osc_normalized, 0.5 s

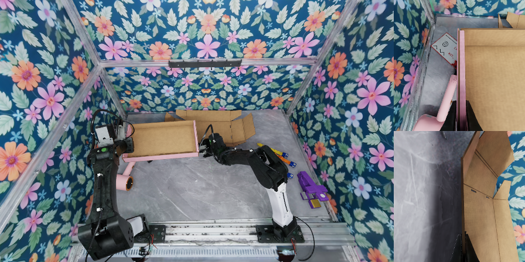R 452 51 45, 60 61 -52, 66 -1 75, 4. L 340 387 241, 69 6 -72, 9 -100 0, 10. Camera -107 50 910, 61 1 -79, 0 -100 -2

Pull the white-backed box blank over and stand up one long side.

[-0.330, -0.127, 0.036, -0.004, 0.216, 0.147, 1.00, 0.000, 0.000, 0.000, 0.000, 0.000, 0.000, 1.00]
